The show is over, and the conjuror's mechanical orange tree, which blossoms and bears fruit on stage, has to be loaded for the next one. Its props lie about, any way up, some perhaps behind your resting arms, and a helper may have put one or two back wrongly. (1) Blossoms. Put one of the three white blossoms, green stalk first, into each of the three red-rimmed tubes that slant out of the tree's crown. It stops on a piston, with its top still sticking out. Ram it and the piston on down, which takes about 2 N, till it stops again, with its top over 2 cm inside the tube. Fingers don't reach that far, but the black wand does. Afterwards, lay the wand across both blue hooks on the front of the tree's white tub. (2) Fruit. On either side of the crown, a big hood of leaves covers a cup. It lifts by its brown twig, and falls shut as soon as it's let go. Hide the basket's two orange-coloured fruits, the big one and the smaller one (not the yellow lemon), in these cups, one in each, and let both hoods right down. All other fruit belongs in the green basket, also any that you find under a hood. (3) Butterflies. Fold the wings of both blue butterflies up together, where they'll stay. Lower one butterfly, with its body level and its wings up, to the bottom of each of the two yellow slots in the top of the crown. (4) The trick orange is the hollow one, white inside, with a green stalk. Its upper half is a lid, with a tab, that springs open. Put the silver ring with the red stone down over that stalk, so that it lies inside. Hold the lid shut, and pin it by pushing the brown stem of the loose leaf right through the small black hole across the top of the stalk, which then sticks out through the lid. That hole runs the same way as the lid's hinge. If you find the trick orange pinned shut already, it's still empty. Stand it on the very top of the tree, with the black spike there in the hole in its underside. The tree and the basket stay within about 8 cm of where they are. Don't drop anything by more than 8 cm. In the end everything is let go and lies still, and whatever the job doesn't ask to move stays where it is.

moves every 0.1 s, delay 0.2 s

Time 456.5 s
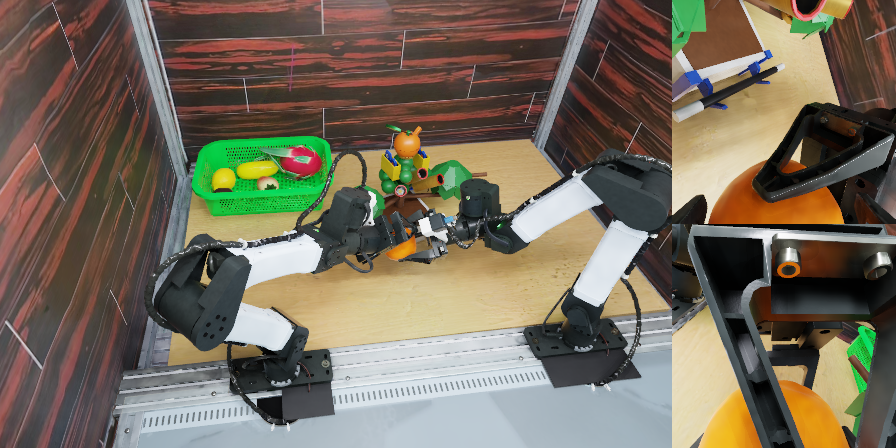C543 R532673415403522486477452585065 L535670418570546554564425481091

R499496500 L473492474495504503500
R499496501 L474499470493506504500
R499496501 L475500469492506505500
R499496500 L479503480491501499460
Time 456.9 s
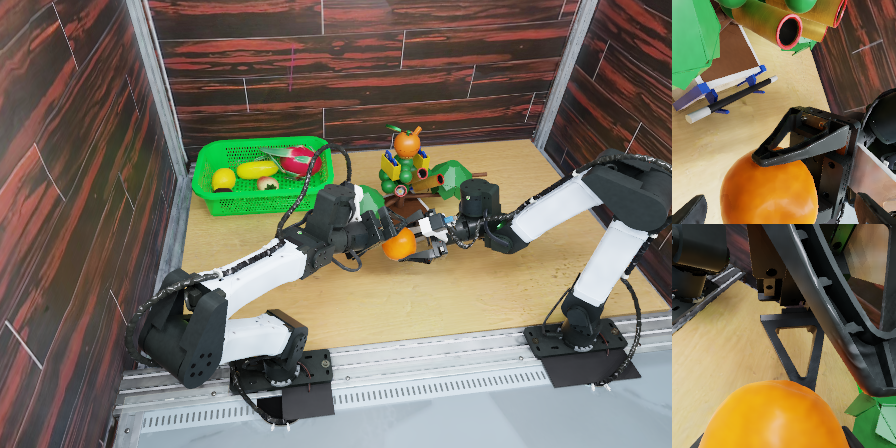C543 R532673415403522486477452585065 L526663415569543558563424481091

R499496500 L482506490490496492460
R499496501 L484511499488492487467
R499496501 L486517502486489484488
R499496501 L488511505488488482494
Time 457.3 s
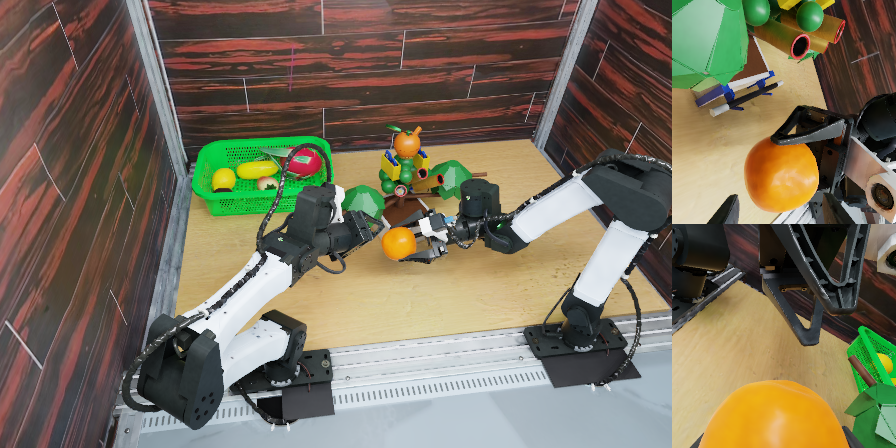C543 R532673415403522486477452585065 L518662414566541563560421488046

R499497500 L489504507491487480500
R499497500 L488501510492486479500
R499496501 L487501511493485479500
R499496501 L486500513493484479500
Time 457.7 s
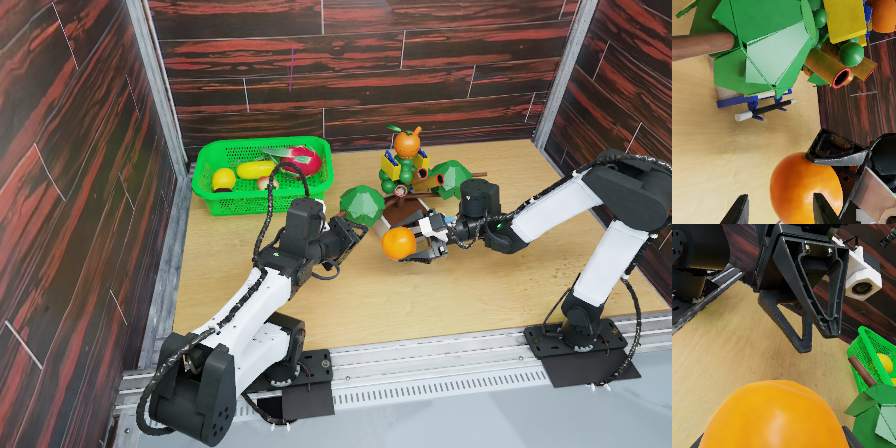C543 R532673415403522486477452585065 L512667417561537570547412505041

R499496501 L485500514493484479500
R499496501 L484500515493483479500
R499497500 L483501515494482479500
R489486504497503503490 L484503514494483480500
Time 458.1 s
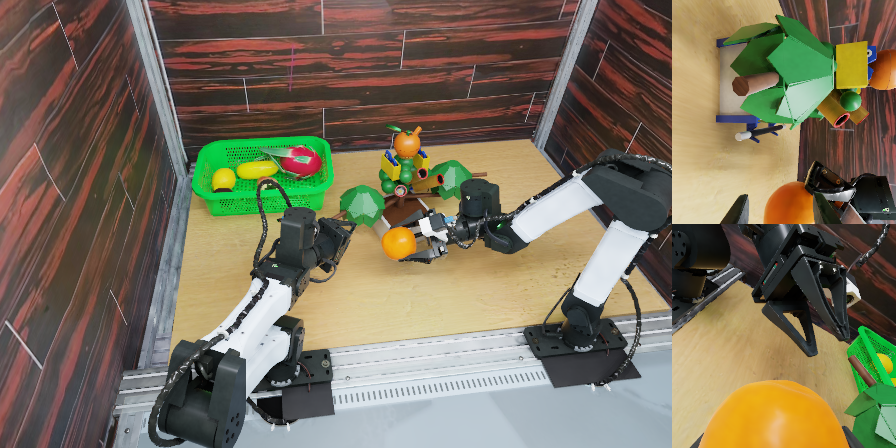C543 R532673415403522486477452585065 L507668422554530579527405518041

R479475508492507504490 L484504514494484481500
R475471510491508505490 L487502511495487485500
R470465515489511506490 L488501511495488485500
R470466518486513505490 L487501511495487485500
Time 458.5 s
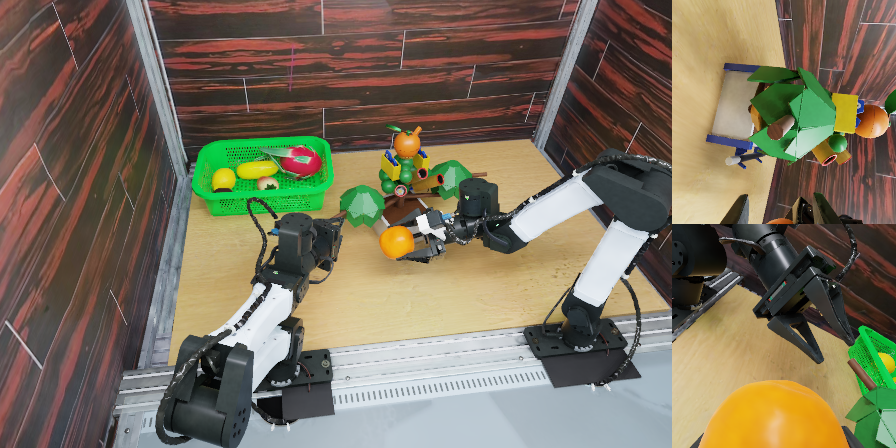C543 R528669415403519487480457588065 L502670426543526586507404526041

R472471517487512504490 L488504510495489487500
R471472518485513504490 L493504506496493491500
R469476520483514502490 L497502502498497494500
R472481518484513501490 L500501499499499496500
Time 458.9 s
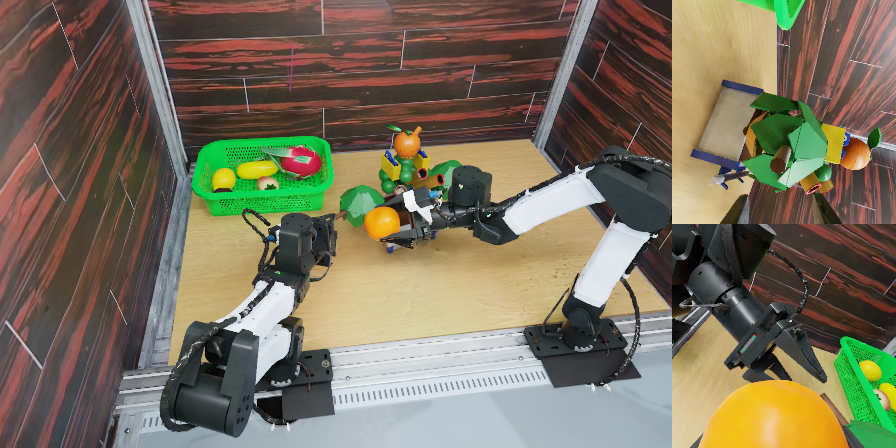C543 R520657418401511493489466593065 L498670429535525590492405529041

R472479519483515502490 L501503498498501498500
R472479520482518502490 L502504498
R475484520482521503490 L503503498498502499500
R480488521484524503490 L503503497498502499500
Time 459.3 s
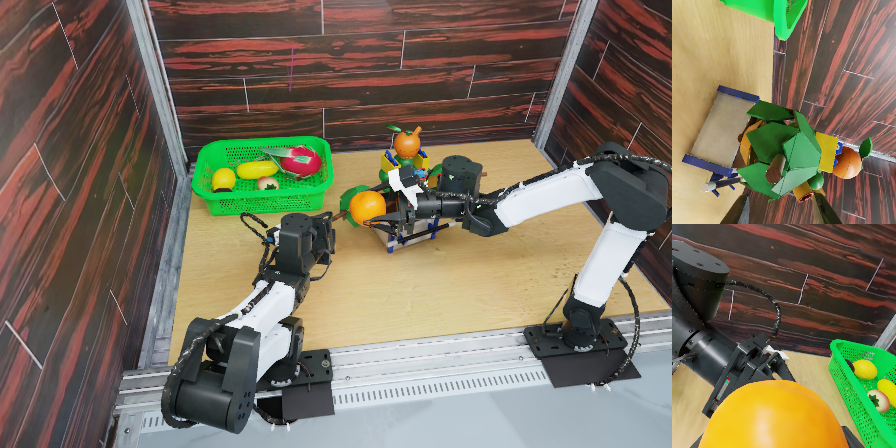C543 R512650420400509502500480598065 L497670430534523591490405528041

R490499521487527503490 L503503497498502499500
R496504521489529503490 L503503497498502499500
R502508519493531503490 L503504497498502499500
R508512518495531503490 L503504497498503499500
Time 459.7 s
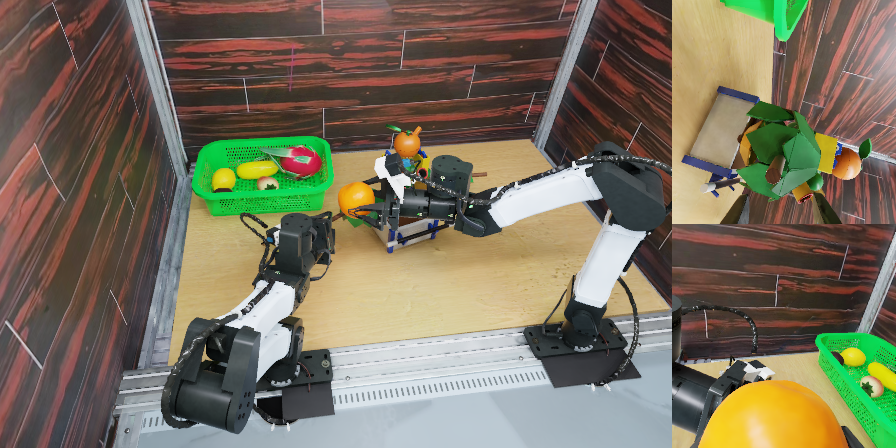C543 R508647422402508521520494598065 L497670430533523591489405528041

R514518517496532503490 L503504497498503499500
R517518517498533503490 L504504497498503499500
R519517517499533504490 L504503497498503499500
R521516516500533505490 L505503497498503499500
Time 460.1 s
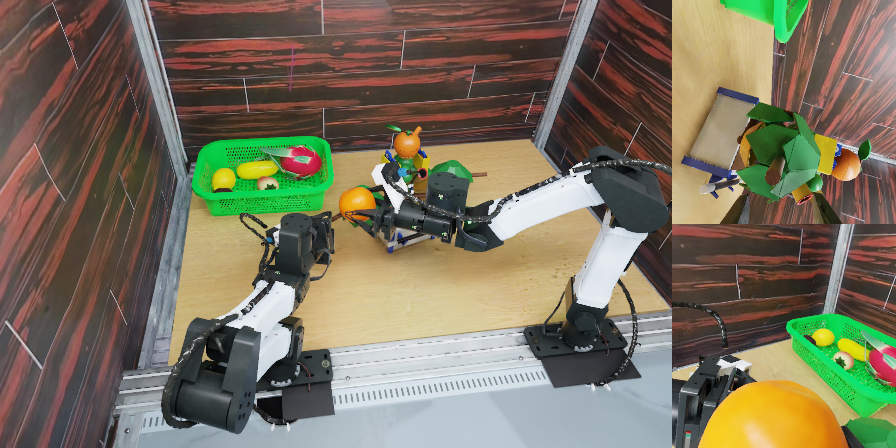C543 R510653423411511544544498590065 L497669430533523591489405528041

R523515515501533505490 L505503497498503499500
R525515514501533505490 L504504497498503499500
R525514512501531505490 L504504497498503499500
R524512511501529505490 L504503497498503499500
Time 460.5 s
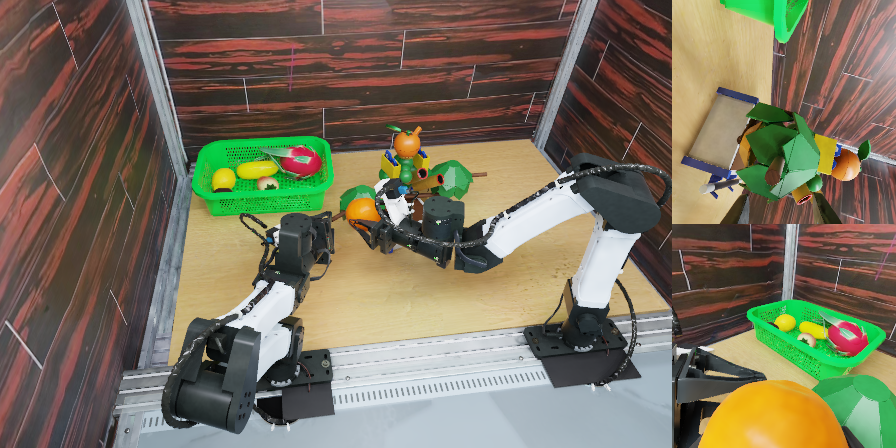C543 R514659424425510566566497575065 L497669430533523591489405528041

R522510510500525505490 L504504497498503499500
R517506508500519504490 L504504497498503499500
R514505507500516504490 L505504497498503499500
R512506505500514503490 L505504497498503500500
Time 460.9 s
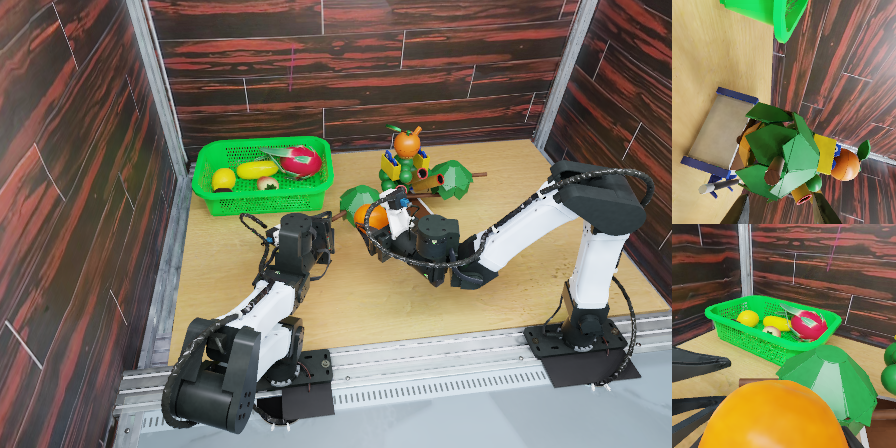C543 R519663426441509580580498560065 L497669430533523592489405528041

R510508503500513502490 L504504497498503500500
R509508502500513502490 L503504497498503500500
R509507502501513502490 L504504497498503500500
R508506502501512502490 L505504497498503500500
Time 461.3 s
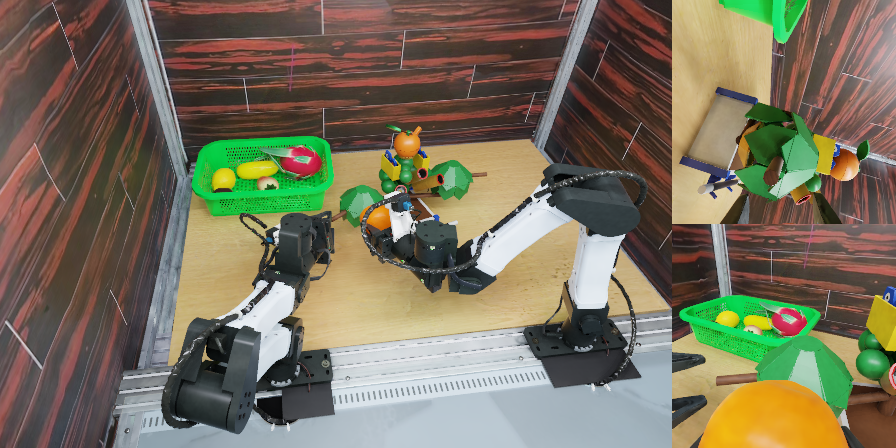C543 R522665427449508586586499551065 L497669430533523592488405528041

R506503502501509502490 L505504497498503500500
R503499502500507502490 L504504497498503500500
R501498501500505503490 L503504497498503500500
R500499500500504502490 L504504497498503500500
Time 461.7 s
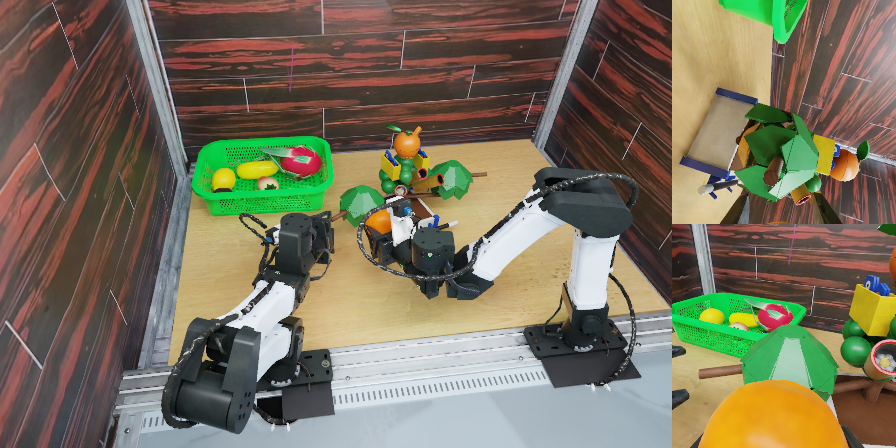C543 R524667427455508589589498545065 L497669430533523592488405528041

R499499500501504501490 L505504497498504500500
R499499500501503501490 L505504496498504500500
R499499500501503501490 L505504496498504500500
R498500500501503501490 L505504496498504500500
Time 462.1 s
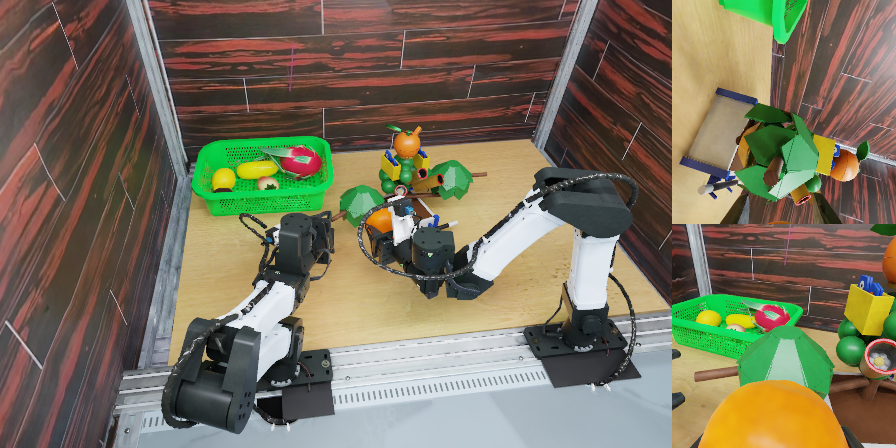C543 R524666427456508589590499544065 L497669430533523592488405528041

R499500500501503501490 L505505496498504500500
R499500500501503501490 L505505496498504500500
L504505497497503500500
L504506497497503500500
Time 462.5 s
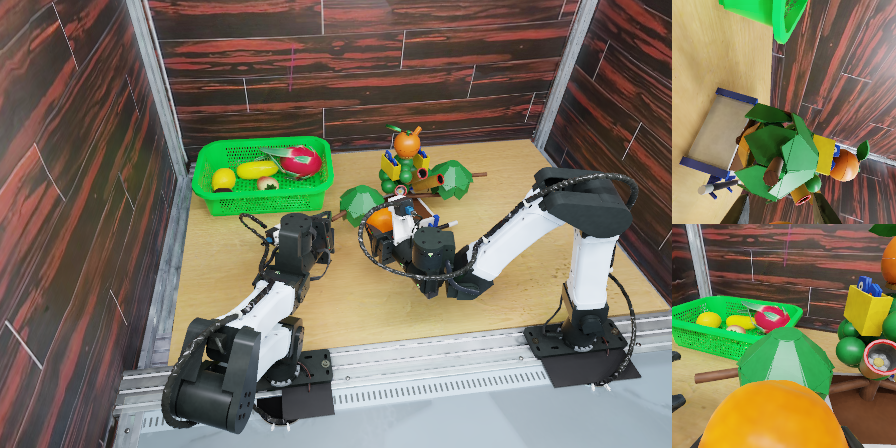C543 R524666427456507589590500544065 L497669430533523592488405528041

L504505497497503500500
R499502500500503499490 L504505497498503500500
L504504497498503500500
L504504497498503500500
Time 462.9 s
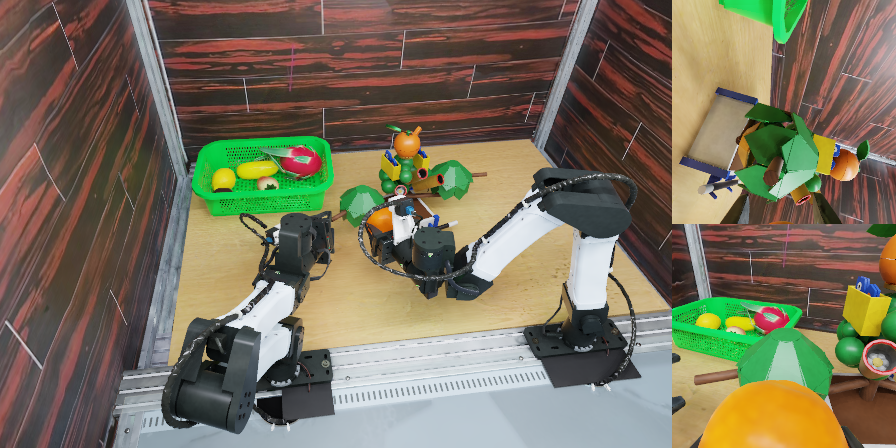C543 R524666427457507590590500543065 L497669430533523592488405528041

L504504497498503500500
L504504497498503500500
L504504497498503500500
L504505497498503500500
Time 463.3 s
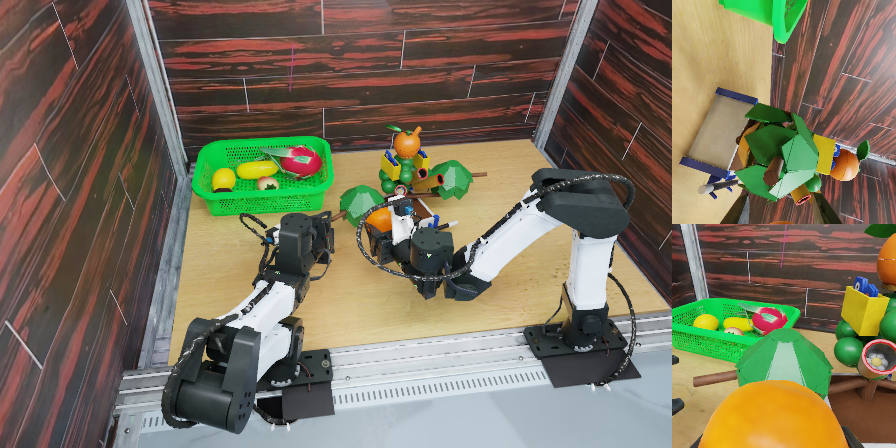C543 R524666427458506590591501542065 L497669430533523592488405528041

L503505497498502500500
L501505498
L501505498
L501506499
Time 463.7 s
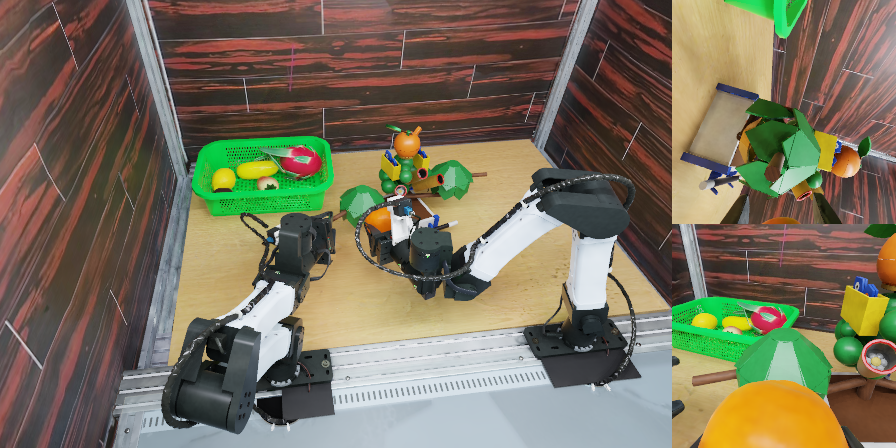C543 R524666427458507591591500542065 L498669430535523591489405529041

L500505499
L500505499
L504505507
L506507513
L508506517
L507496518503500499500
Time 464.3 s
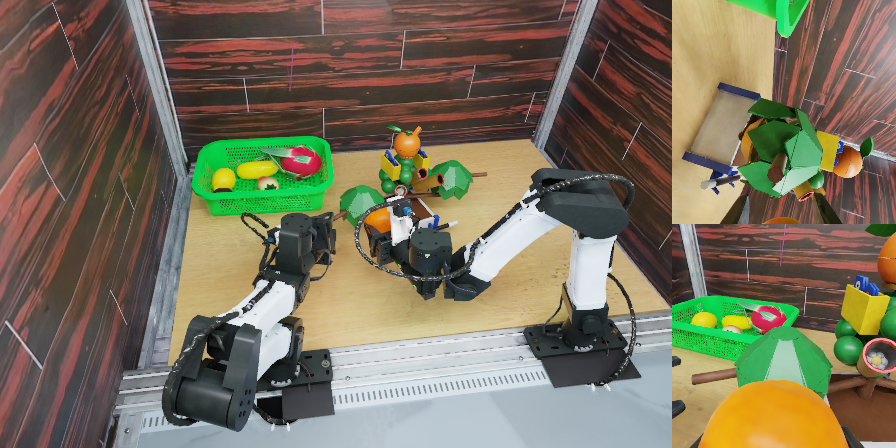C543 R524666427458507591591499542065 L498673431535527590490406532041

L506486514506500498500
L505488512505499498500
L505488511504499499500
L505489513504499499500
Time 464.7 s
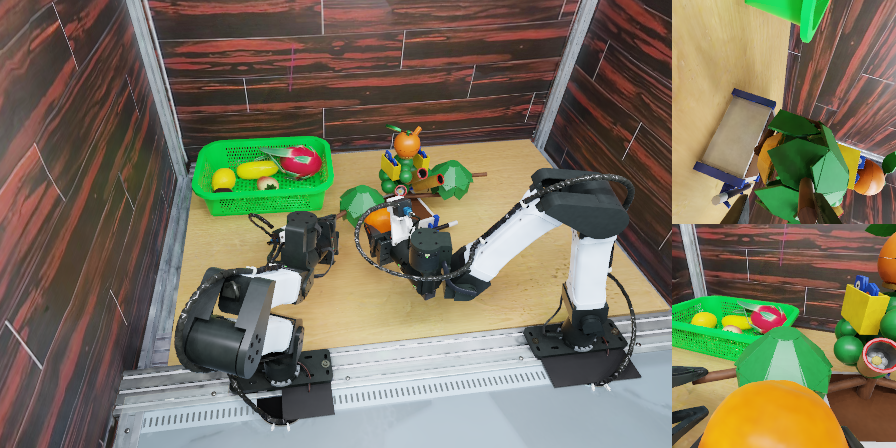C543 R524666427458507591591499542065 L500676435535529589490406534041

L504489514504499499500
L504490514504499498500
L504490513504499499500
L503489510504499499500
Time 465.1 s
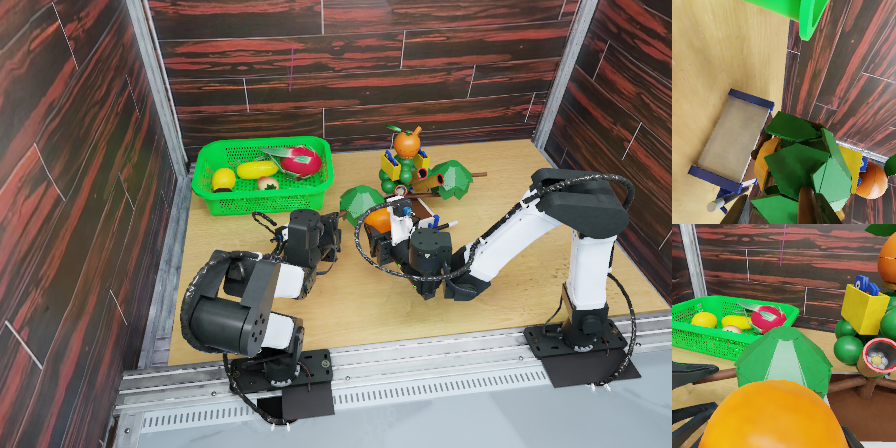C543 R524666427458507591591500542065 L501676437535528589490406534041

L502488507503499499500
L501488506503499499500
L501488506503499499500
L501489505503499499500
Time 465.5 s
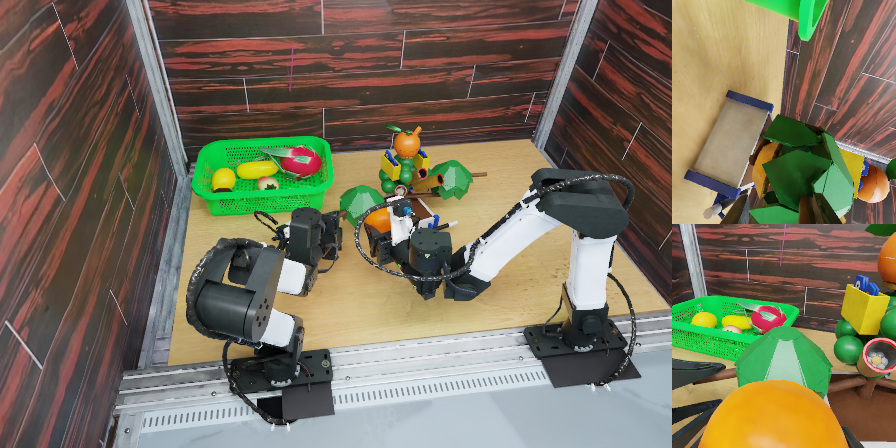C543 R524666427458507591591500542065 L501676438536528589490406533041

L501489505503499499500
L501489505503499499500
L501489505503499499500
L501489505503499499500
L501489505503499499500
L501491505503499499500
L500494503
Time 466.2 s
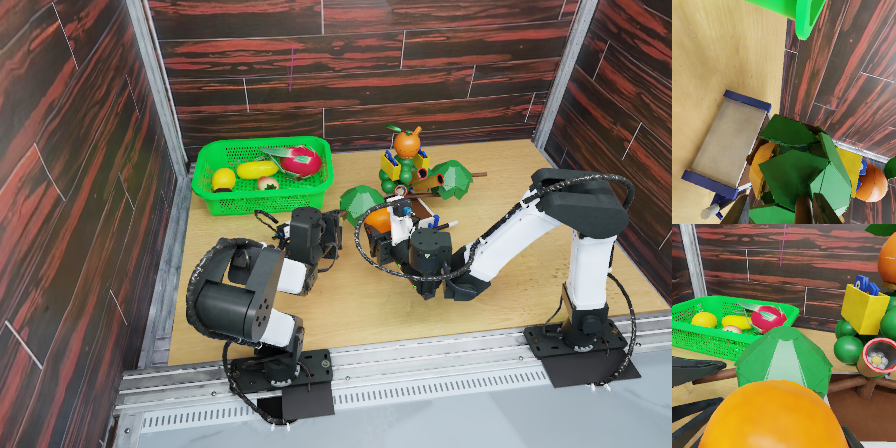C543 R524666427458507591591500542065 L502675439536527589490406532041

L499497502
L499498502
L499499501
hold
